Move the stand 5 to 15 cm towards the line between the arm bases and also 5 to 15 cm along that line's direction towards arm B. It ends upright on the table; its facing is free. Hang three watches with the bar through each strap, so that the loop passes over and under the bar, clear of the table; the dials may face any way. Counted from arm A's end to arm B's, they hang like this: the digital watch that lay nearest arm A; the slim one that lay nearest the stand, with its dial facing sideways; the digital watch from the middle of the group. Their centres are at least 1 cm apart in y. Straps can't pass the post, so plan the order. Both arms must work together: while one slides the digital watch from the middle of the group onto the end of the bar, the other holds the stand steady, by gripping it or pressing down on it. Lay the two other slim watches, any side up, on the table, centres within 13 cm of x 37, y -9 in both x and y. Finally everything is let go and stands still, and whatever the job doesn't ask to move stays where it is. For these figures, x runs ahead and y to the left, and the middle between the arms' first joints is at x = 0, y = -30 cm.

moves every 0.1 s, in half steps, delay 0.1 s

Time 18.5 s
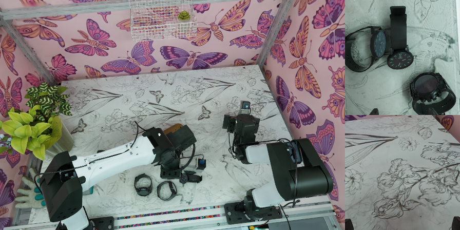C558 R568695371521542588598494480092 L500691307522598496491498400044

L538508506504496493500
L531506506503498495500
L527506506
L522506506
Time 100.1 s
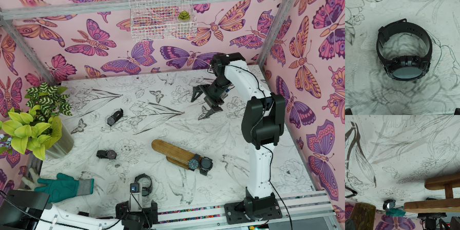C558 R521681369449584482552513416089 L464700284500577564600500501088

L511478518513498489500
L511478518512498491500
L511478518512498491500
L509478517512498491500
L511478518512498491500
L509478517512498491500
L509478517512498491500
L509478517512498491500
L511478518512498491500
L511478518512498491500
L510480515512500491500
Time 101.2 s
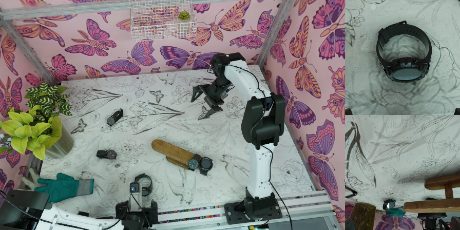C558 R521681369449584482552513416089 L464700285500576565600499501088

L509480512509500492500
L509482512509500492500
L509482512509500492500
L509482512509500492500
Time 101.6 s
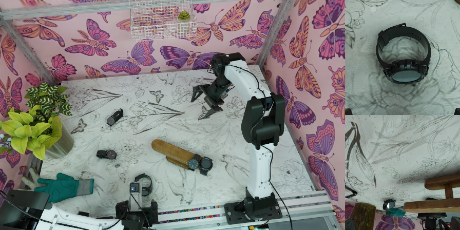C558 R521681369449584482552513416089 L464700285500575566600499501088

L507482511508498493500
L507484511508498493500
L507484511507498492500
L510484510507500492500
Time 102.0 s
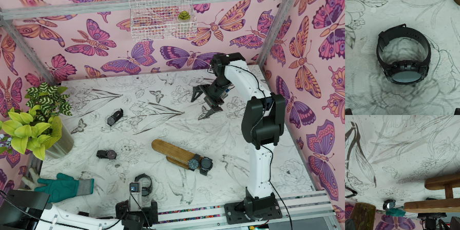C558 R521681369449584482552513416089 L464700285500575566600499501088

L510484510508500493500
L509492533508494493500
L507502557508486493500
L508512576508480493500
L508518578509482496500
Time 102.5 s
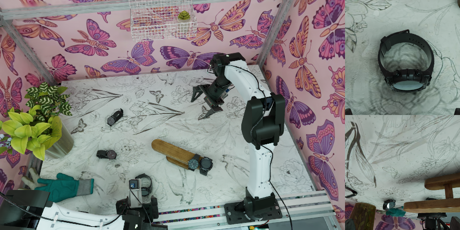C558 R521681369449584482552513416089 L464701289497575566600498507088

L516512557509492496500
L518514542508500493500
L518516538508502493500
L515512531510502494500
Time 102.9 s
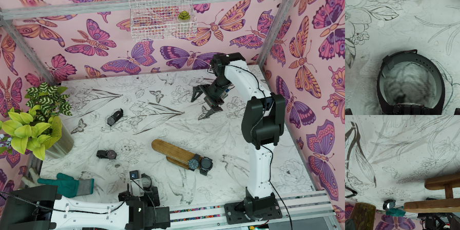C558 R521681369449584482552513416089 L463705297492575565599498515088

L515514529510502494500
L516512525510504494500
L513512526510502494500
L513508526509502496500
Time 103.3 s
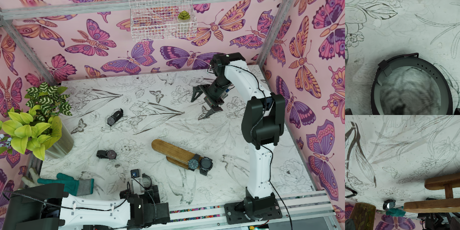C558 R521681369449584482552513416089 L463709299492575565599498514088

L514506524510500494500
L512506523510500494500
L509504521509500496500
L509504521509500496500
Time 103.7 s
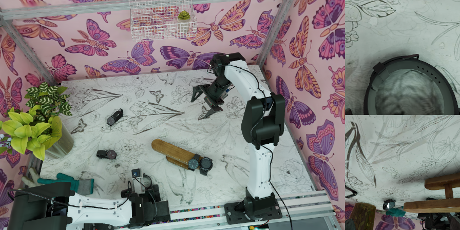C558 R521681369449584482552513416089 L463712300493575565599497514088

L511504522509500496500
L509500521509500496500
L508496518509500496500
L509492517509500496500
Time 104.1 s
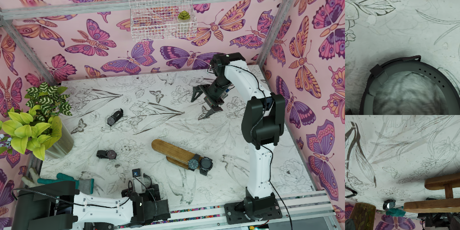C558 R521681369449584482552513416089 L464714301493575565599497514088

L509490517509500496500
L507490516509500496500
L507490516508500498500
L506490515508500498500
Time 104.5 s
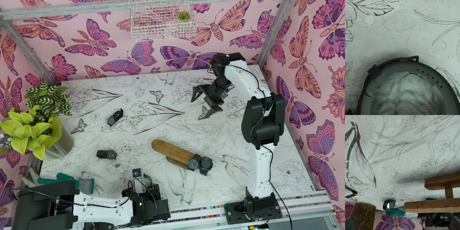C558 R521681369449584482552513416089 L464714301494575565599497514088

L506490515508500498500
L506490515508500498500
L506490515508500498500
L506490515508500498500
L506490515508500498500
L506492510508500498500
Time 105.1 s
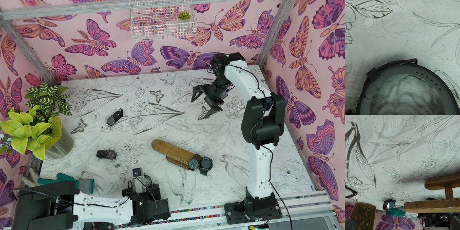C558 R521681369449584482552513416089 L464713302494575566599496513088

L503494506
L502496504
hold
hold
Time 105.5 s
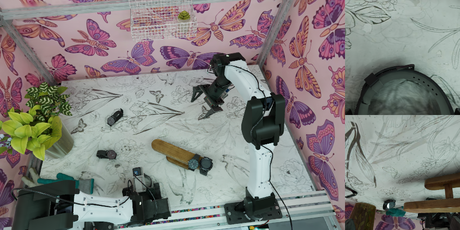C558 R521681369449584482552513416089 L464713303494573568599496513088

hold
L502498501501500498495
L502498501501500498495
L500500500500500500491
L500500500500500500491
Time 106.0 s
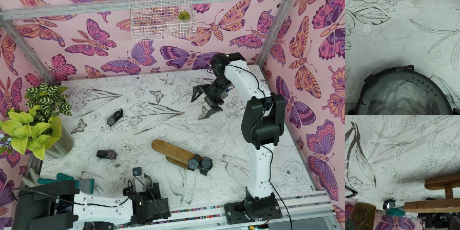C558 R521681369449584482552513416089 L465713303494573568599495513082

L500500500500500500491
L500498500500500500491
L502498501500500500491
L500498500500500500491
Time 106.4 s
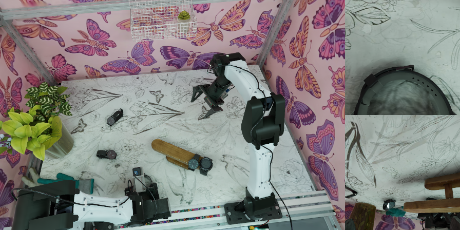C558 R521681369449584482552513416089 L465713303494573568599495513071

L500500500500500500491
L500500500500500500495
L500500500500500500495
L500466500500500500495
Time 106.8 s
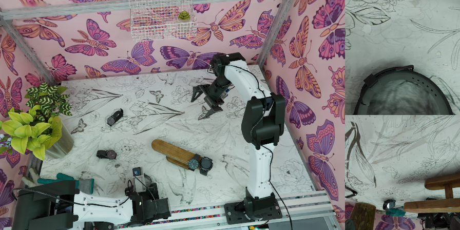C558 R521681369449584482552513416089 L465713303494573568599495513070

L500432500500500500506
L498402508498498496500
L498390515494494494500
L476412535471482486500
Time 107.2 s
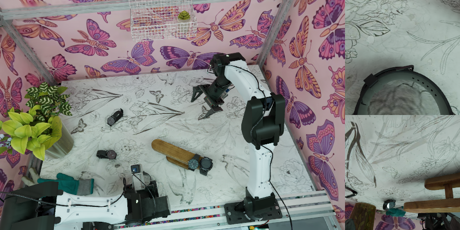C558 R521681369449584482552513416089 L465701304496572569598491515070

L457440544449472480500
L450460552432466470500
L463468546425470462500
L484478544423474454500
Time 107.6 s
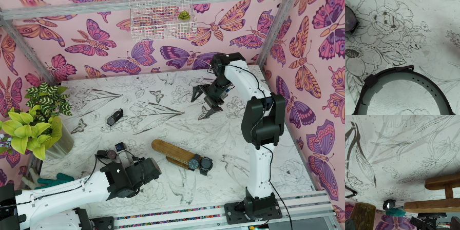C558 R521681369449584482552513416089 L456692316491585552591486539070

L499484543423476449500
L517498544420476446500
L527502545422474442500
L541508549424470439500
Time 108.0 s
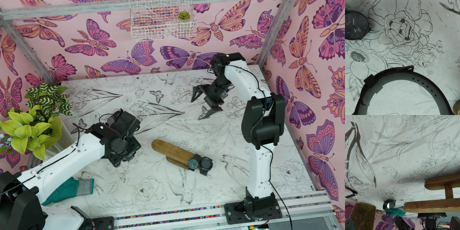C558 R521681369449584482552513416089 L450691331504599514574488566070

L549510551425466437500
L556512552429462439500
L557512550430460442500
L556502534438464447500
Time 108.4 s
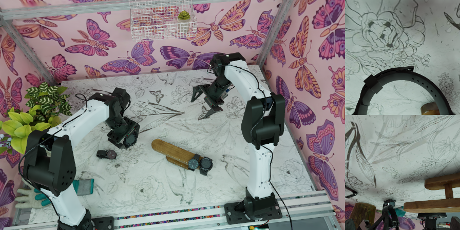C558 R521681369449584482552513416089 L453697344527595484557497582070

L555494520443466454500
L556484495458474465500
L559478485471482474500
L555476476480488482500
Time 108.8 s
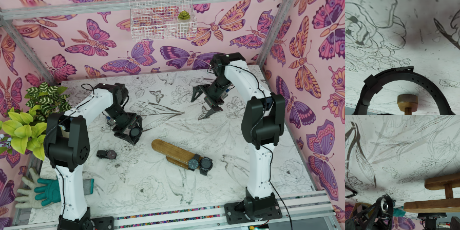C558 R521681369449584482552513416089 L457701349541587472548505587070

L551480478486490485500
L551482478487492486500
L546484480489492487500
L537484484491492488500
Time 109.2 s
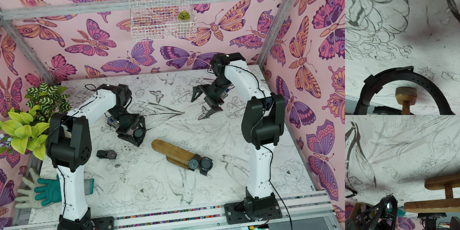C558 R521681369449584482552513416089 L461700347544585470547507588070

L529484489493492489500
L526480491493494489500
L525480493493494489500
L524480490493494489500
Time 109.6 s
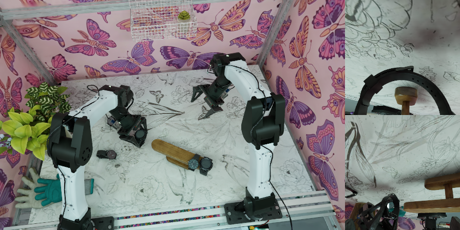C558 R521681369449584482552513416089 L462701346544584469546508589070

L524478490493494489500
L524478490493494489500
L524480490493494489500
L524480490494494490500
L524480490495494488500
L524480490495496488500
L523478492494496487500
L525474493495496488500
L525474493495496488500
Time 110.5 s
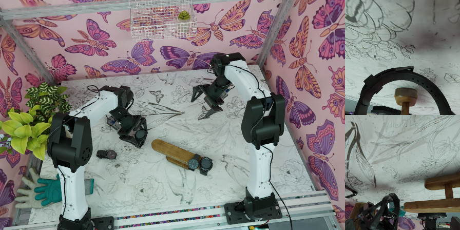C558 R521681369449584482552513416089 L462701346544584469545509589070

L525474493495496488500
L525476493495496488500
L525474493495496488500
L522476494494496490500
L519478495496496491500
L516478495496496491500
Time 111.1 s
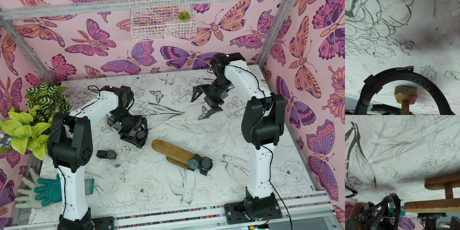C558 R521681369449584482552513416089 L463701346545584469545509589070

L516478495496496491500
L516478495496496491500
L516478495496496491500
L516478495496496491500
L514480496497496494500
L510482499
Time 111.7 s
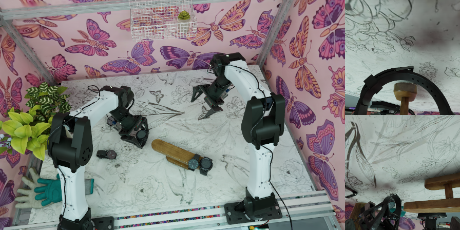C558 R521681369449584482552513416089 L464700345547582468545509589070

L505486498
L503488499
L502490501
L502490501
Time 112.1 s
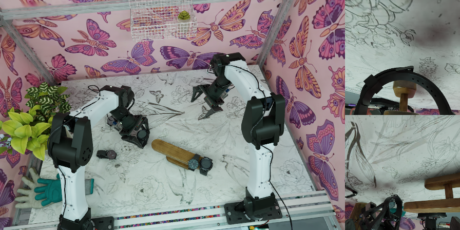C558 R521681369449584482552513416089 L465699345548581468544509589070

L511488497
L518488492
L527486488
L530486487
L530488487
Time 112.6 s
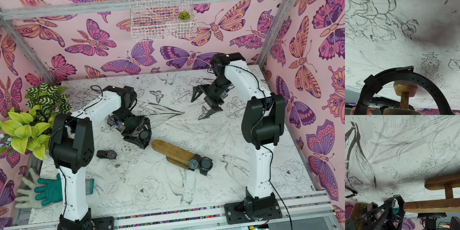C558 R521681369449584482552513416089 L469698343548581467545510589070

L530492487
L531496485
L533498486
L533498486
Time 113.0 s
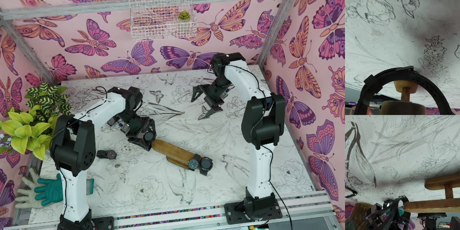C558 R521681369449584482552513416089 L473698341548581466545510589070

L534498489
L534496489
L533496491
L534498489
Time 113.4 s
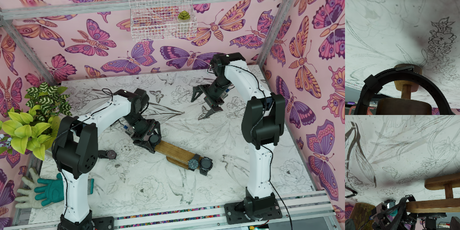C558 R521681369449584482552513416089 L479698338547581466545510589070

L531500490
L526500491
L519504495
L514506499
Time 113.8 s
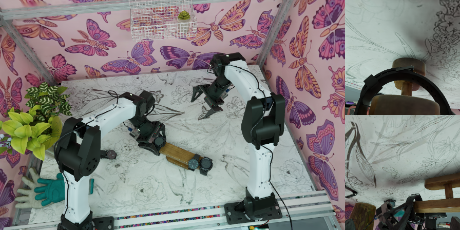C558 R521681369449584482552513416089 L483698336547581466545511589070

L512508500
L512510500
L512512500
L509512500
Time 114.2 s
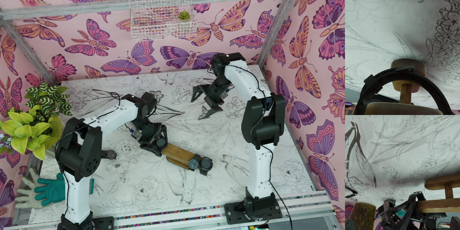C558 R521681369449584482552513416089 L484700335548581467544511589070

L506508501
L503506502
L503504502
L503502502
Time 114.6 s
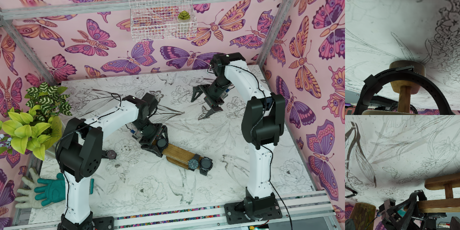C558 R521681369449584482552513416089 L485701335548581467544510589070

hold
hold
hold
hold
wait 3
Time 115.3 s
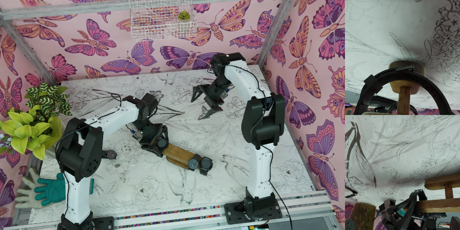C558 R521681369449584482552513416089 L485701335548581468544510589070

hold
hold
hold
hold
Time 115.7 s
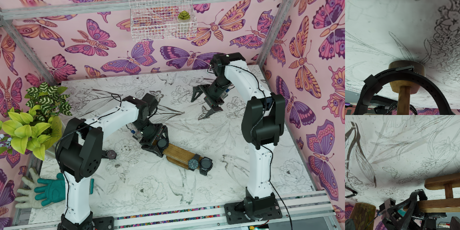C558 R521681369449584482552513416089 L485701335549581468544509589070

hold
hold
L498500499500500500520
L498500499500500500520
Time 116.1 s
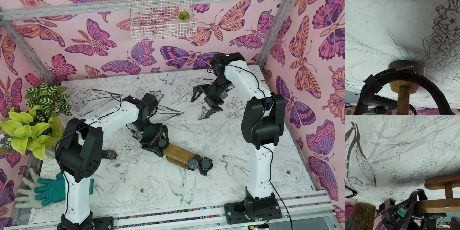C558 R521681369449584482552513416089 L486701335549581468544509589074

L498500499500500500513
hold
L498502496
L498502496
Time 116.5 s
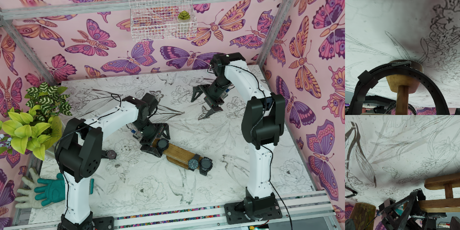C558 R521681369449584482552513416089 L486701336549581469544508590089

L481488505
L467474514
L453458522
L446446531
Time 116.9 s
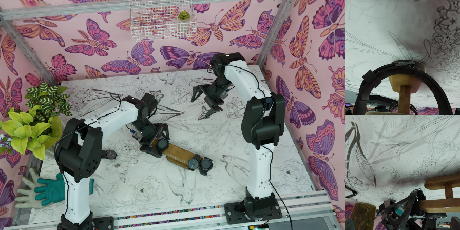C558 R521681369449584482552513416089 L484700336549581468544509589089

L427424539
L412410538
L414426527501506503500
L425454510498506503500
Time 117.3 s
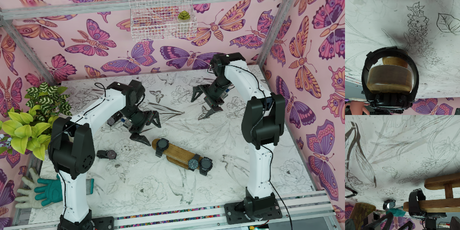C558 R521681369449584482552513416089 L475688345552581473542503591089

L441484494494508506500
L454488497497508505500
L463488504500506504500
L464490507501504503500
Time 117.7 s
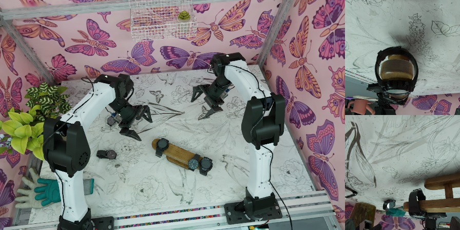C558 R521681369449584482552513416089 L468683347552581473543503590089

L467494506
L469496506500504504500
L471494507
L470496508500504504500
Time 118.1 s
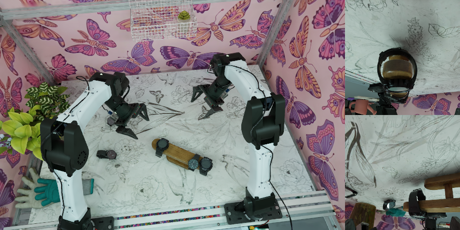C558 R521681369449584482552513416089 L465681348552581474544501590089

L474500506
L477506503
L482508499495502504500
L484508500
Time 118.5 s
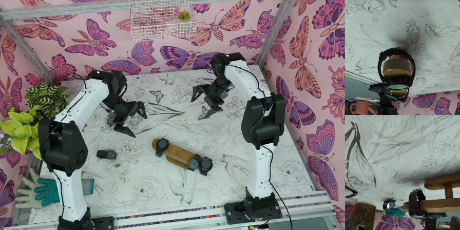C558 R521681369449584482552513416089 L463680349552582475544500590089

L484510500
L484510500
L484508500
L484510500
L484510500
L484510500
L484510500
L484510500
L488508500
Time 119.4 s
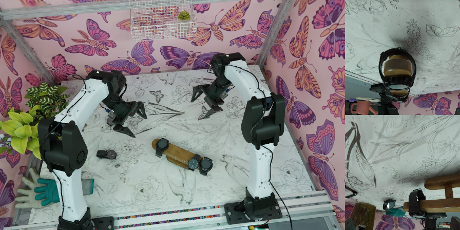C558 R521681369449584482552513416089 L463680349551582475544500590089

L493508501
L497510501
L500510500
L500512500
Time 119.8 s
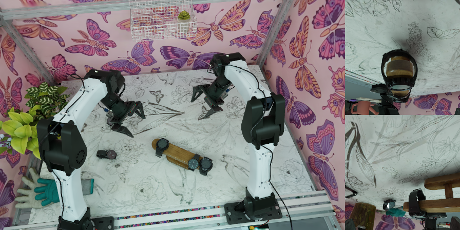C558 R521681369449584482552513416089 L461680349551582474545501589089

L499512502
L499510502
L499510502
L499510502
L499512502
L499512502
L499510502
L500506500
L500506500
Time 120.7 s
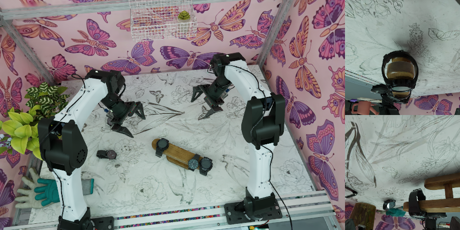C558 R521681369449584482552513416089 L461680349550582473545502589089

L500506500
L500506500
L500506500
L500506500
L500506500
L500506500
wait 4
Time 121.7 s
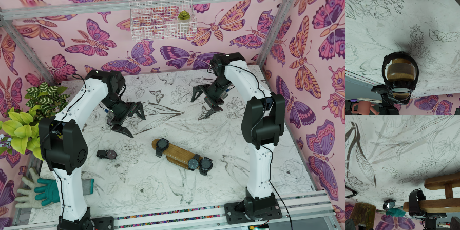C558 R521681369449584482552513416089 L461681349550582473545502589089

hold
hold
hold
hold
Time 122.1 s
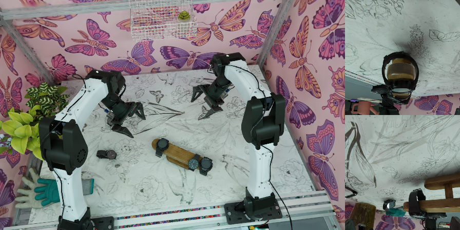C558 R521681369449584482552513416089 L461681349550582473545502589089

done
